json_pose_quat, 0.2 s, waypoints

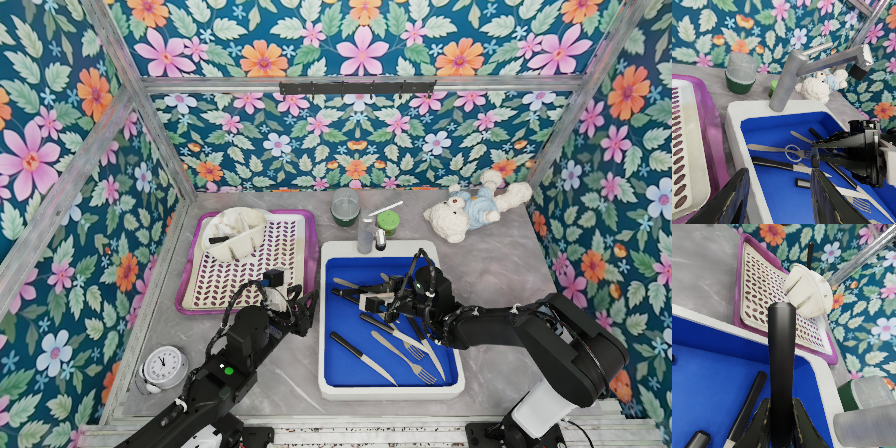R 303 4 116, 41 86 -31, 75 -12 65, 16. L 265 133 189, 81 -54 -22, -45 -82 35, 45. Camera -109 70 892, 63 0 -78, -1 -100 -1
{"right": {"position": [0.303, 0.004, 0.116], "rotation": [0.110, -0.478, -0.653, -0.578], "gripper": 0.016}, "left": {"position": [0.265, 0.133, 0.189], "rotation": [0.287, 0.775, -0.086, 0.557], "gripper": 0.045}}

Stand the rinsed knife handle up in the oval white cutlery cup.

{"right": {"position": [0.310, 0.010, 0.148], "rotation": [0.103, -0.441, -0.644, -0.617], "gripper": 0.000}, "left": {"position": [0.261, 0.106, 0.201], "rotation": [0.329, 0.734, -0.089, 0.588], "gripper": 0.046}}
